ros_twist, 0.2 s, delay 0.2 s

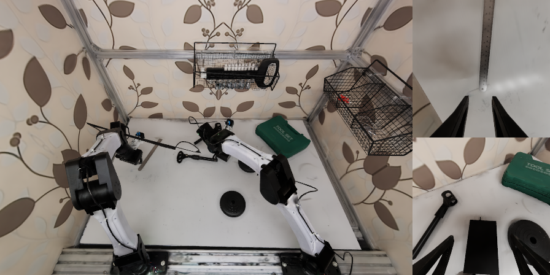R 497 -37 95, 65 -39 -65, -50 -87 2, 93. L 402 406 65, 20 -6 -98, -31 -95 -1, 39. Camera -55 62 802, 63 1 -77, 1 -100 0

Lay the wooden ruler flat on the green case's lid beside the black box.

right_twist: {linear: {x: 0.000, y: 0.000, z: 0.000}, angular: {x: 0.00, y: 0.00, z: 0.00}}
right_gripper: {position: 0.093}
left_twist: {linear: {x: 0.000, y: 0.000, z: 0.000}, angular: {x: -0.01, y: 0.01, z: 0.00}}
left_gripper: {position: 0.039}
